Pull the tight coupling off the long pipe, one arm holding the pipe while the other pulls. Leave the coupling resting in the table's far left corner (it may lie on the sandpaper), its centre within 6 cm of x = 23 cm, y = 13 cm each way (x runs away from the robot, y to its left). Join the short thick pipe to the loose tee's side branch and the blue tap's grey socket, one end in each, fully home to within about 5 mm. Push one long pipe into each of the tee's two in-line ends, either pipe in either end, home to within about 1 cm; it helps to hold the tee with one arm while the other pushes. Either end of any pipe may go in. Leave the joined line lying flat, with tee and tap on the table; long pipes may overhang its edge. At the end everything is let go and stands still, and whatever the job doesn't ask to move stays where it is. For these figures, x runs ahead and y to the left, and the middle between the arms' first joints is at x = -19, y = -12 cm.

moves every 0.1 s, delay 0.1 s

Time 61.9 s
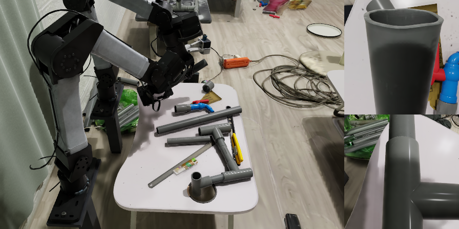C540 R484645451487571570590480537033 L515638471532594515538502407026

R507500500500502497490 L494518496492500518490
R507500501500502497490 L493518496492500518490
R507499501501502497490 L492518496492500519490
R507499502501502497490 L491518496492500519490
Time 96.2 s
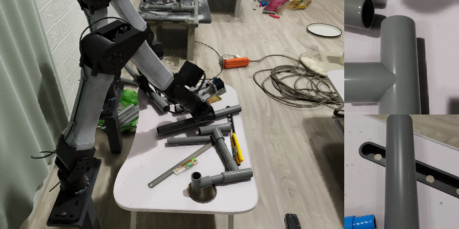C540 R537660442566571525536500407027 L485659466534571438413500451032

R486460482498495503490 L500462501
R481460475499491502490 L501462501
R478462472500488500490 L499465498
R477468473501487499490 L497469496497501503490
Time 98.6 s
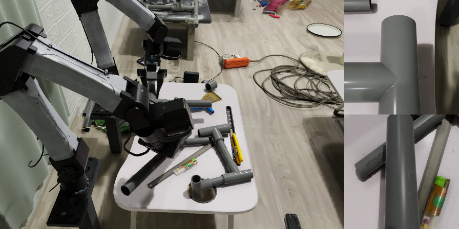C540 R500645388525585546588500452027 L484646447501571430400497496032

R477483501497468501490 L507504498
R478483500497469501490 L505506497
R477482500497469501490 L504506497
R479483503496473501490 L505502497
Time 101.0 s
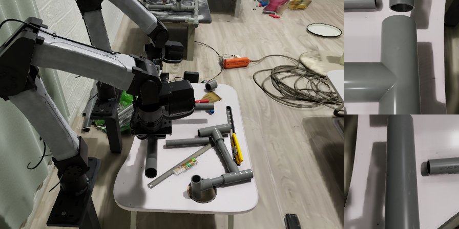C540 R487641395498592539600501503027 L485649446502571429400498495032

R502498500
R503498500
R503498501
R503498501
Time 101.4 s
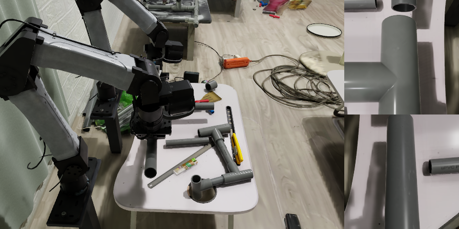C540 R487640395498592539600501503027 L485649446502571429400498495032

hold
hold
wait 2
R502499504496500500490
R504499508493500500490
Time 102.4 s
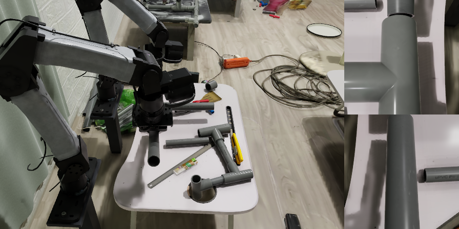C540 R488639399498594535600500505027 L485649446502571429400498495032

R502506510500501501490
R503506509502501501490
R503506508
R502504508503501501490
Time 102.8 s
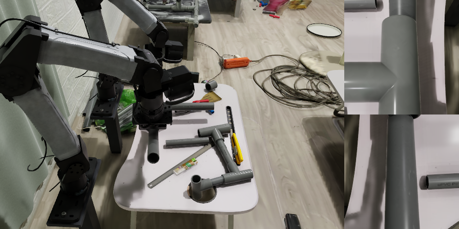C540 R488639401498594534600500505027 L485649446502571429400498495032

R501502508503501501490
R500500507503501502490
R500498509503500501490
R500496510503500501490
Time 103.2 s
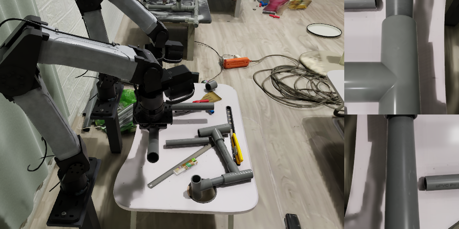C540 R488639401499594534600500504027 L485649446502571429400498495032

R501494510504499501490
R501493511504499501490
R500495510504499501490
R500498509504500502490
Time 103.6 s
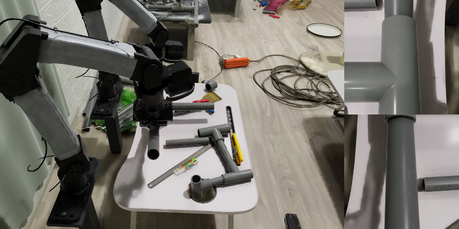C540 R488638402499594534600499505027 L486649446502571430400499495032

R500499507504500502490
R500500507504500502490
R500500507504500502490
R500499507504500502490
R500500507504500502490
R500499507504500501490
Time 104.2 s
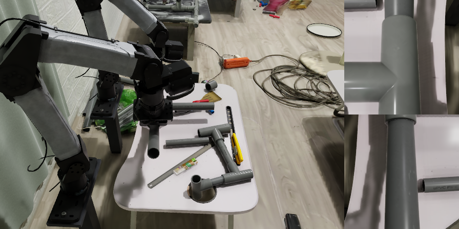C540 R488638403499594534600500504027 L486649446502571430400499495032

R500499507504500501490
R500498506504500500490
R500498506504499500490
R500498506503499500490
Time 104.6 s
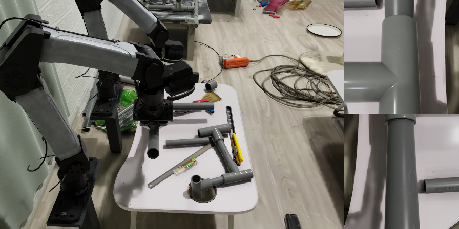C540 R488638403498594534600501504027 L486649447502571430400499495032

R500498505503499500490
R501498505503499500490
R500498505503499500490
R500498505503499499490
R500498504
R500498504
R500498504
R501498504
R501498504
R500498504
R500499503
R500499503
R500499503
R500499503
R500499503
R500499503
R500499503
R501502504508499499490
R502505504514498499490
R501508504518498499490 L499500498
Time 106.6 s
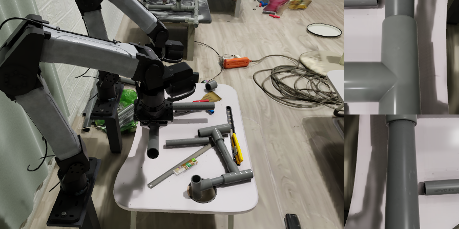C540 R488639403497593537600502503027 L486650447503572430400499495032

R501509505519497497490 L499499498
R501509506519497497490 L498499498
R501509507519496496490 L498499497
R501509508520496496490 L497498497
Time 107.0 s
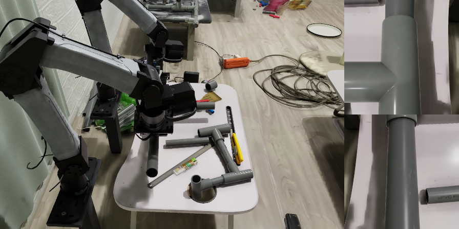C540 R488643402497586551600502502027 L486650447503572431400500495032

R501510509520496497490 L497498497
R500511509520496498490 L496498496498500502490
R499511509519497499490 L496498496498501502490
R497510508515497500490 L495498496498501503490
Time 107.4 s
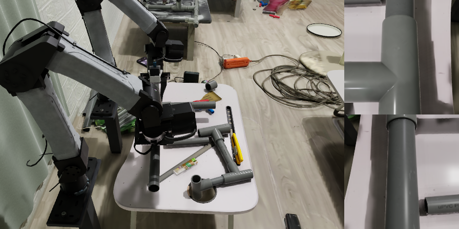C540 R489647404498575566600500503027 L487649447504571430400501495032

R496512502509499501490 L496502501
R498508502503498502490 L496502500
R498504504499498503490 L496501500
R499501505496498503490 L496501499
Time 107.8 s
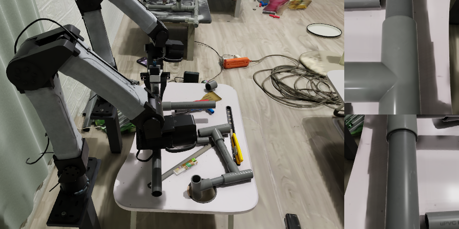C540 R489649405497567574600499505027 L487649447504571430400500495032

R500498506494499502490 L496500498
R498497508494501501490 L497500497
R497497508495504501490 L497500497
R496498506497505500490 L498500497
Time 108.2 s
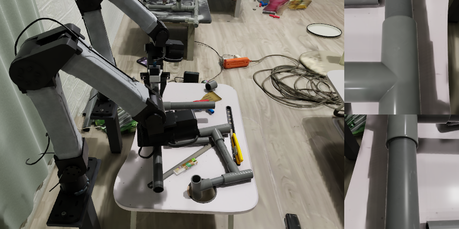C540 R489649408495569572600500507027 L486649447503572431400499495032

R495501505498506500490 L498501498
R496504505500504500490 L498502499
R498505507502502500490 L498501498
R500504507502500500490 L499500498
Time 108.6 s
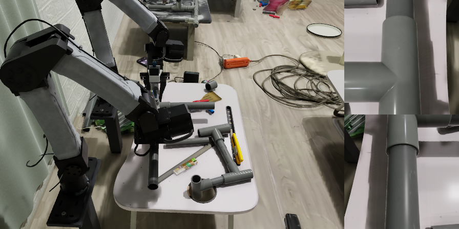C540 R487649409498569572600500503027 L486650447502572431400499496032

R501504508502497501490 L499499497
R502503507500496501490 L498498496497499501490
R503501506499495501490 L498498496497499501490
R504497504497496499490 L499496494496498501490
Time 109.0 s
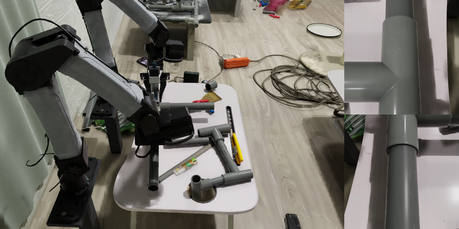C540 R487650410496568573600501504027 L486650448502574433400499497032

R503495503495497499490 L498496494495499501490
R501494501495499499490 L498496493495499500490
R499494499495501499490 L498496493495499500490
R499495499496501498490 L498496493496500500490
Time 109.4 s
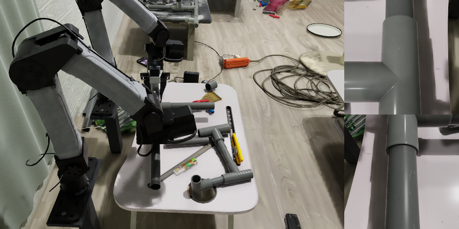C540 R488650410495569572600502505027 L486650448502574433400499496032

R499495500496501498490 L498496493496500500490
R499497500497500499490 L498497494496500500490
R499498501 L498497494497500500490
L498497494497500500490
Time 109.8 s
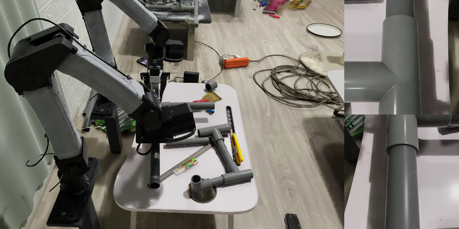C540 R488649410496570572600501504027 L486650448502573432400499495032

L498498494497500500490
L498498494497500500490
L498497494497500500490
L498497494497500500490
L498498494497500500490
L498497494497500500490
L498497494497500500490
L498497494497500500490
R499500502499500500490 L499500497499500500490
R499502503501500500490 L499502499501500500490
R499506502 L499505498
R498510501502500500490 L498509497502500500490
R497515500503499501490 L497513495503500501490
R496517499503499502490 L496516494503499501490
R498517500 L497517495
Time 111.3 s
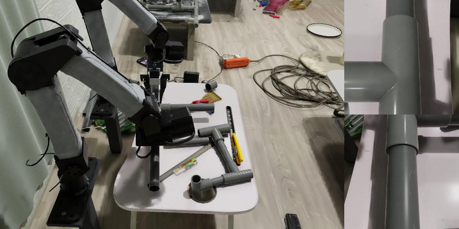C540 R487652410496569573600502504027 L486652448502575433400499496032

R499517501 L498516497
R500515502 L500515497
R500513502 L500514497
R499511501 L500511496
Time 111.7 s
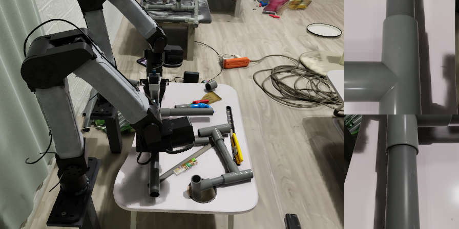C540 R487657410495568574600502505027 L485657448503576435400499495032

R499508501 L499509496
R498506501500500499524 L499506496499500500525
R498504501500500500524 L498504496499500501525
R497503500500500501521 L498503497499500501522
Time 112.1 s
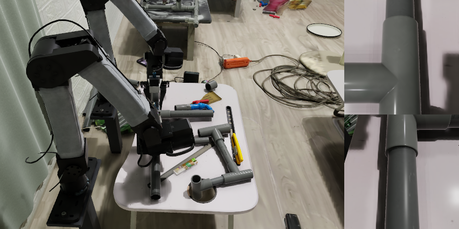C540 R488657412496564577600499506039 L485658446502575434400499496044

R495513490492502503500 L504505505503498499500
R494519485488503505500 L506507508504498498500
R495520484486503505500 L506507508505498498500
R495512484486503504500 L505499508505499498500
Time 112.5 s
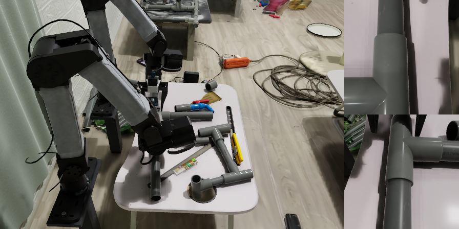C540 R488654414495558582600497508049 L484657444500573431400497497055

R496504485487503503500 L504490507504499499500
R500489487488503501500 L504476506504500499500
R504476489490502498500 L504464506503500498500
R507463490490504498500 L504452507504498499500
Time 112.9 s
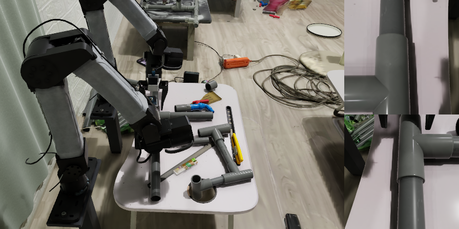C540 R486650413493560580600501508049 L486653445502574432400499496055

R505457490490505499500 L500445508504497501500
R504466490489511502508 L500453509505491504500
R504479491489516504508 L500465510506485506500
R506495492488523505505 L501481510507480509500
